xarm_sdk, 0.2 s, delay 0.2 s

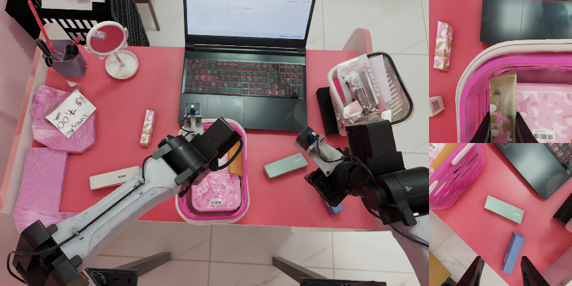R 276 -204 183, 26 27 -93, 72 -70 0, 44. L 330 67 115, 38 10 -92, 8 -99 -8, 26. Camera 144 -8 844, 27 4 -96, 4 -100 -3
right.set_servo_cartesian([276.2, -204.1, 183.3, 179.9, -22.1, 46.0])
right.set_gripper_position(399)
left.set_servo_cartesian([330.4, 67.1, 115.2, -175.0, -22.6, 2.5])
left.set_gripper_position(232)

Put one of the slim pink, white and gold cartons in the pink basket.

right.set_servo_cartesian([276.4, -204.0, 183.2, 179.9, -22.1, 46.1])
right.set_gripper_position(400)
left.set_servo_cartesian([330.4, 67.2, 113.2, -175.2, -22.2, 1.8])
left.set_gripper_position(188)
